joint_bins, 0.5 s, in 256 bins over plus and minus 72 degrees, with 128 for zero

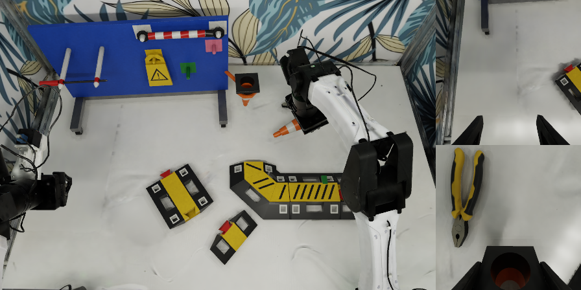R joints 15 133 120 -67 18 81, 489 -222 85, 22 -24 -95, -91 -40 -11, 62. L joints 19 57 58 -57 12 16, 252 356 218, 57 -1 -82, -1 -100 0, 58. Camera -10 -2 861, 48 2 -88, 1 -100 -2

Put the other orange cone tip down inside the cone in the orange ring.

143 92 82 189 140 77 142 128 128 128 128 128 128 164
